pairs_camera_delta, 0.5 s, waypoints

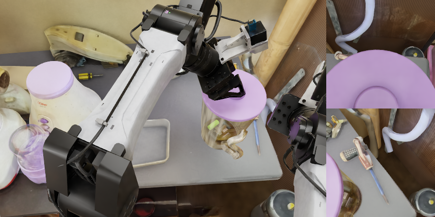R 260 13 540, 26 -13 96, 88 44 -18, 42. L 152 -59 581, 71 29 64, 17 81 -56, 65. Camera 701, 1 -55 -84

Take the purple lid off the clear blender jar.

R: position x=+0 y=+0 z=+0 rotation rx=+0.1 ry=+0.0 rz=+0.0 grip=-1 | L: position x=+8 y=+9 z=+26 rotation rx=+0.6 ry=-1.0 rz=-0.6 grip=-1
